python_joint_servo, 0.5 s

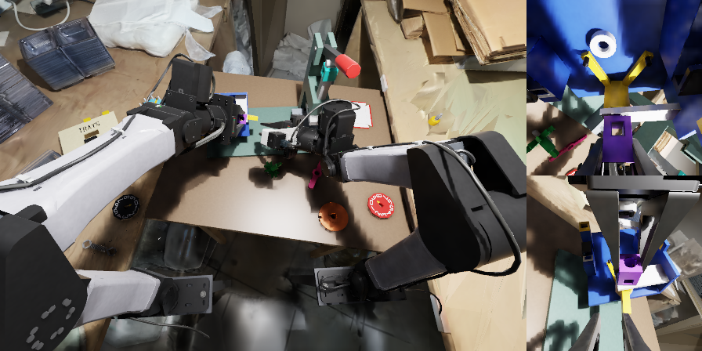R joints 12 100 39 39 -48 -64, 375 -20 121, 46 86 -24, 69 -17 70, 21. L joints -20 90 62 -16 16 -95, 393 43 146, 55 -49 -68, 70 -18 69, 24. Camera 32 10 599, 41 -4 -91, -6 -100 1
right.servo_j([0.210, 1.739, 0.682, 0.680, -0.835, -1.117])
right.gripper.move(0.021)
left.servo_j([-0.349, 1.569, 1.080, -0.280, 0.284, -1.655])
left.gripper.move(0.024)

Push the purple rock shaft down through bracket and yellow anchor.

right.servo_j([0.207, 1.726, 0.669, 0.680, -0.836, -1.117])
left.servo_j([-0.349, 1.573, 1.080, -0.275, 0.284, -1.655])
left.gripper.move(0.000)
